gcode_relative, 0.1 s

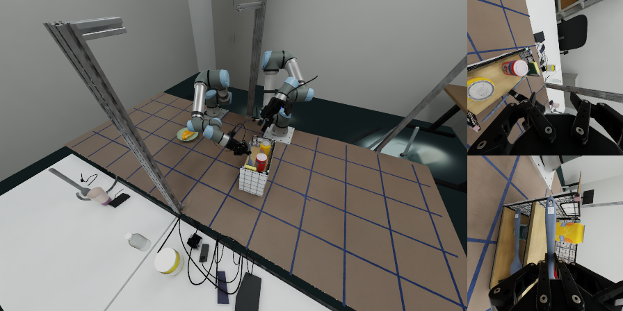R 548 277 210, -30 81 -50, -22 46 86, 15. L 545 329 432, 80 -18 -57, 55 -18 82, 80. Camera 1221 500 955, -60 -30 -74, -45 89 1

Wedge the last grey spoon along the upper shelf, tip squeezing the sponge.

T1 G91 G1 X-0.6 Y1.5 Z-0.2 A0.0 B-0.1 C-0.6 S0.0
T2 G91 G1 X0.0 Y0.0 Z0.0 A0.0 B0.0 C0.0 S79.5
